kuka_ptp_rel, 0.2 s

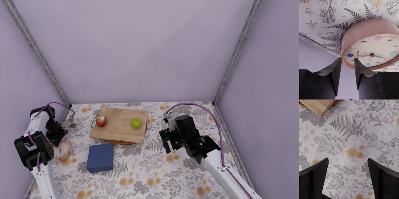R joints 24 70 66 -39 -4 -3, 299 -162 225, 64 35 -68, 48 -88 0, 76. L joints 24 142 129 -81 -1 66, 397 515 49, -7 -3 -100, -67 -74 7, 25. Camera -75 -62 885, 71 0 -71, -2 -100 -1

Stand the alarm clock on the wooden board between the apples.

L: PTP_REL {A1 -0.11, A2 -0.22, A3 -1.62, A4 1.41, A5 -0.14, A6 -0.26}
L: GRIP(23.6)
